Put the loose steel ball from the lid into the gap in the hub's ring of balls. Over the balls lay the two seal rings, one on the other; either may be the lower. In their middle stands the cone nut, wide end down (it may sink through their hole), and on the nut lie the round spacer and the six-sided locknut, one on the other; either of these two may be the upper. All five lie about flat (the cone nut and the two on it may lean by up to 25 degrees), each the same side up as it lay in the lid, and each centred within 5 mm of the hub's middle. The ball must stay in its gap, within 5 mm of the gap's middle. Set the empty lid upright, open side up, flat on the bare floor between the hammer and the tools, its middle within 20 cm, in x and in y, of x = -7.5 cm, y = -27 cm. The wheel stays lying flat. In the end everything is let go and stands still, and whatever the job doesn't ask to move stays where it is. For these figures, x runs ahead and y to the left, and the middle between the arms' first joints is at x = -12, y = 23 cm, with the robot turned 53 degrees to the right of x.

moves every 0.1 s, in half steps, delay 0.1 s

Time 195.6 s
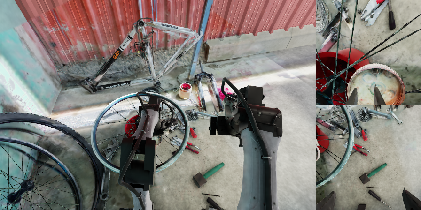C547 R563631337502587549600499496092 L497679365511597521523518404021

L511546479486504502500
L511546479486504502500
L511546479486504502500
L511546479486504502500
L511546479486504502500
L508540483488504502500
L503528490490502501500
L501514496
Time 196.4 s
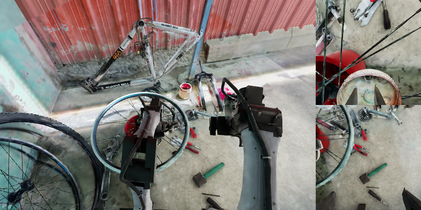C547 R563631337502587549600499496092 L498685363511598515521513403021

L500504500
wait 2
L502504500498494500500
L504508502498488498500
L506510503498488498500
L505510505498490500500
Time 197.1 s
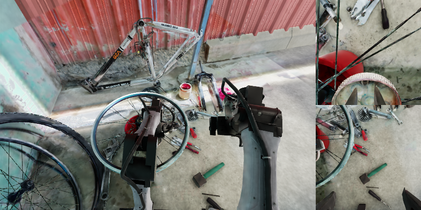C547 R563631337502587549600499496092 L499686363511598514523511403021

L506510503498492500500
L505510505500494500500
L501506506500494500500
L501506504
L500506502
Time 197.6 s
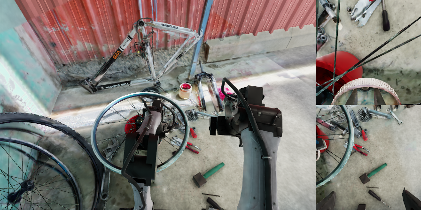C547 R563631337502587549600499496092 L500688363511599513524510404021

L499504504
L499502504
L501502504
hold
hold
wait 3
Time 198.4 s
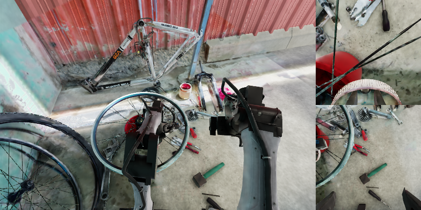C547 R563631337502587549600499496092 L500689363511599513525510404020

hold
hold
L498500502500500500495
L498500500500500500495
hold
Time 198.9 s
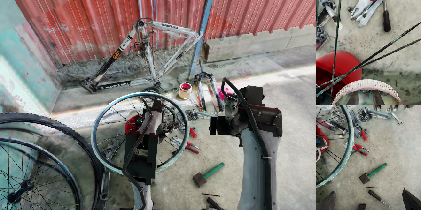C547 R563631337502587549600499496092 L500689364511599513526510404016

hold
hold
hold
L500500500
L500502500
L502502500
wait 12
L502498498
L504494499
L504494499
L504494499
L502494498
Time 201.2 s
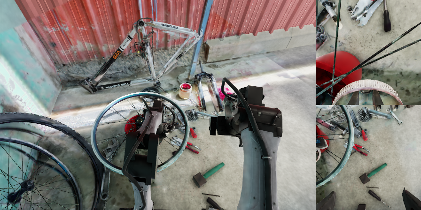C547 R563631337502587549600499496092 L500689364510599513526510404016

L504494499
L504496501
L502498500
L502498502
L502500500
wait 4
L502500500500500500495
L502500500500500500495
L502500500500500500495
L502500500500500500495
L502500500500500500495
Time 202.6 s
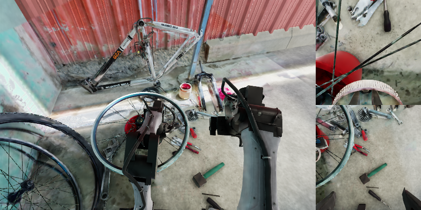C547 R563631337502587549600499496092 L500689364510599513526510404014

L502500500500500500508
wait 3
L498498500
L498496500
L496496499
L496494499
L492492499
L490492499
L486492498
L482490496
L482490496
L481490494500502500500
L481490494
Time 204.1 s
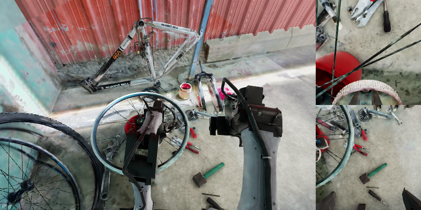C547 R563631337502587549600499496092 L500689363510599513526510404014

L481490494
L480490496
L480490496
L480490496
L480490496
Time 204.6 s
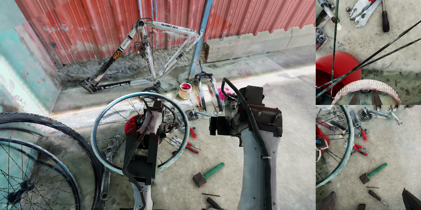C547 R563631337502587549600499496092 L500689363511599513525509404014

L482490498
L482490498
L486490500
L490490503
L496492503
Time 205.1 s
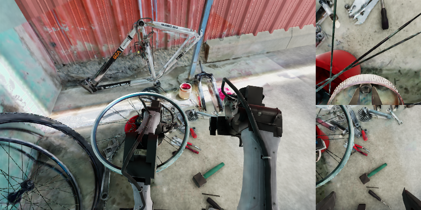C547 R563631337502587549600499496092 L498688362511599512526509404014

L502492502
L504494501
L504496499
L504500499
L504502499
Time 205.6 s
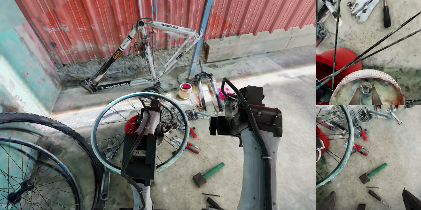C547 R563631337502587549600499496092 L497687363510599513526510404014

L504502497
L504502497
L504502499
L504502499
L504502499
hold
L502498500
L502496500500500498500
L504482502504500499500
L506470503506498497500
L508452503504498497500
L510440503502496496500
L512430514504494497500
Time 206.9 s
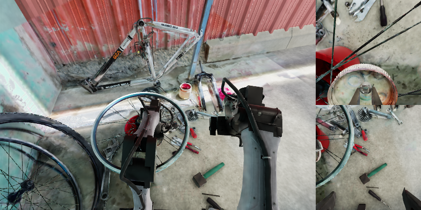C547 R563631337502587549600499496092 L497684359510599509526507404014

L514422520509492495500
L504430535513484494500
L492438547513476490500
L472456565514462488500
L454472577514452484500
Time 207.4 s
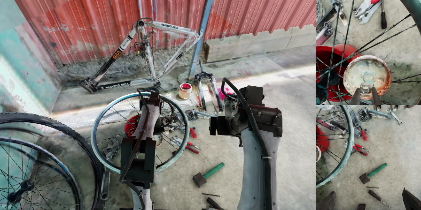C547 R563631337502587549600499496092 L497671363512598515534511407014

L462494560508462487500
L462506562504460486500
L461506570506458483500
L448504576510448481500
L443506569510446481500
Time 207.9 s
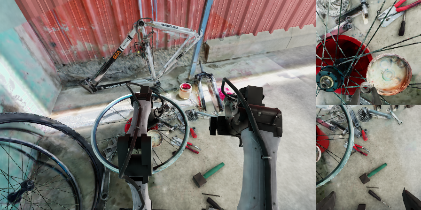C547 R563631337502587549600499496092 L487669374514596525558513419014

L448508560509444479500
L449510556509444479500
L449512550509444479500
L452514544506448481500
L461518533502458482500
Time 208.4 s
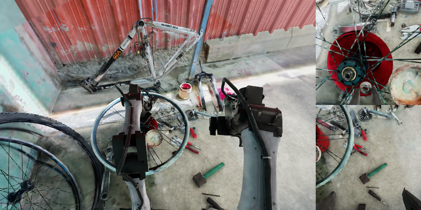C547 R563631337502587549600499496092 L477668382513592538581512443014

L468526526502466484500
L473530525502474488500
L473534519499478490500
L476536515499480490500
L478536513499482490500
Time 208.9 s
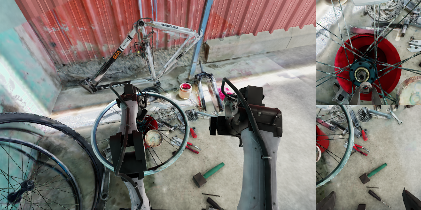C547 R563631337502587549600499496092 L472668386512589544589510456014

L483540508495486491500
L489540507493490493500
L491538509493492495500
L491538509493494495500
L491536509492494497500
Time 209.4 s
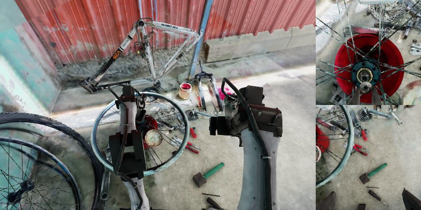C547 R563631337502587549600499496092 L471670386512589544591507459014

L491532509494494497500
L491528509494494497500
L491528509494494497500
L491522509496496498500
L493508507
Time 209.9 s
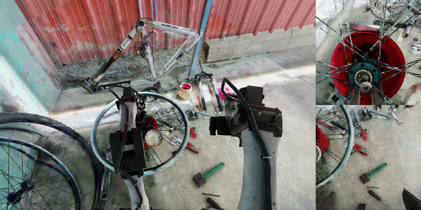C547 R563631337502587549600499496092 L470675386513591540592505461014

L495494507
L499492506
L499492506
L499492506
L499492506
L499494504
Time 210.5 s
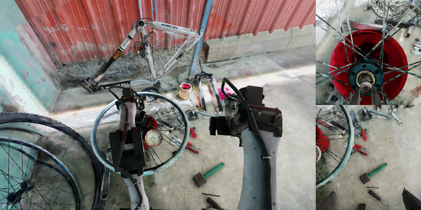C547 R563631337502587549600499496092 L470675387513590541592505461014

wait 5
L498506498498500500500
L497510496496500499500
L497510496
L499512496
L502510496
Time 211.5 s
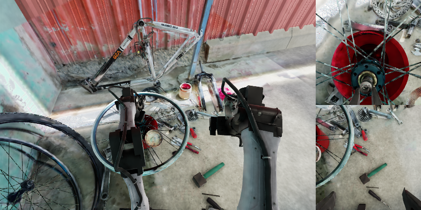C547 R563631337502587549600499496092 L469675387513590541592504462014

L502510496496502499500
L502510496
L502508496
L502506496
L502504496
L502504496
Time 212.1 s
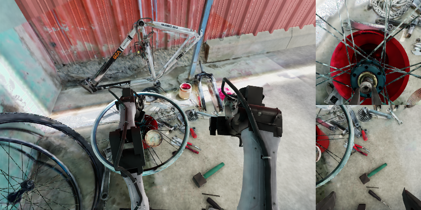C547 R563631337502587549600499496092 L469676387513590541592504462014

L502502496
L500502498
hold
hold
hold
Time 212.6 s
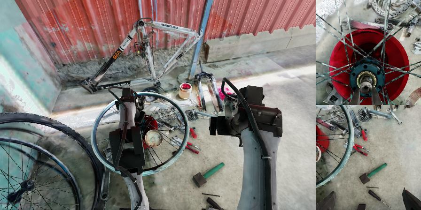C547 R563631337502587549600499496092 L469676387513591540592504461014

L500502500
hold
L500502500
L500504500
L500504498498498500500
L500506498
L500506498
L500504498
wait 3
L500504498
L500506498
L500506498
L500506498
L500506498
L500506498
L500506498
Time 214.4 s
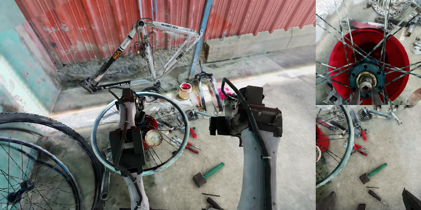C547 R563631337502587549600499496092 L469677387513591539592503461014

L500506498
L501506496
L500506498
hold
hold
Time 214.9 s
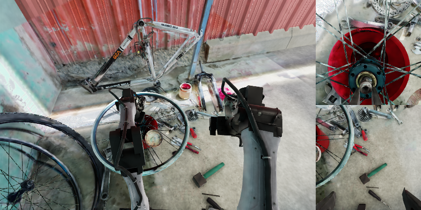C547 R563631337502587549600499496092 L469677386513591539592503462014

hold
hold
L502504500
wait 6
L500502498
L500500498
L500500498498500502515
L500500498498500502515
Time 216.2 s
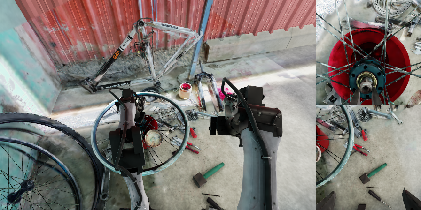C547 R563631337502587549600499496092 L469678387513591539592503462020

L498498498500500500508
L500492500
L502488500
L502486502
L502480502
L502476502
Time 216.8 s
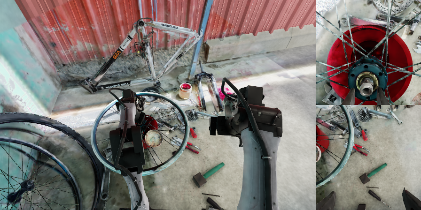C547 R563631337502587549600499496092 L469679386512592537593503462028

L501468506508502499500
L501462510512502500500
L503456510512502500500
L503450510514502500500
L503450510514502500500
L503452510514502500500
L503452510514502500500
L503452510514502500500
L503452510514502500500
L503452510514502500500
L503456510512502502500
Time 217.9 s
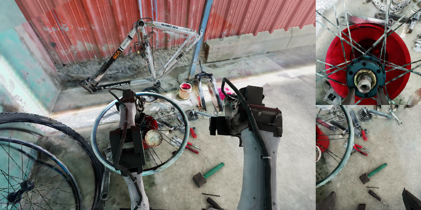C547 R563631337502587549600499496092 L469677385513592538592503462028

L501470508510502501500
L501484508
L499494506
hold
hold
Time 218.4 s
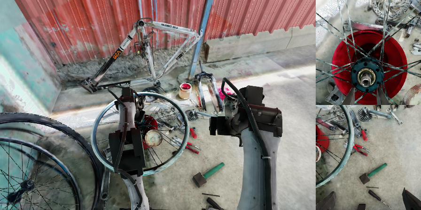C547 R563631337502587549600499496092 L469673386513590542592505462028

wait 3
R500500500500500500460 L500490500502500500500
R500500500500500500460 L500480500504500501500
R500500500500500500460 L495460493
R500500500500500500473 L490444485500500500500
R476516511496494499485 L474438466
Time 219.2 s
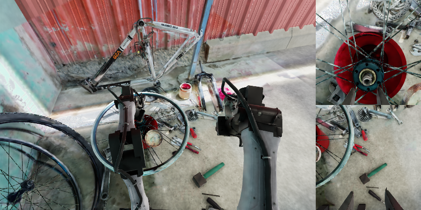C547 R563631337502587549600499496029 L469669386513590542592505461028

R455532522494488499500 L459440457
R446544527490488499500 L454452450498498500500
R446552527486490498500 L452458446
R448554528486490498500 L453462442
R446554527488490498500 L450462437
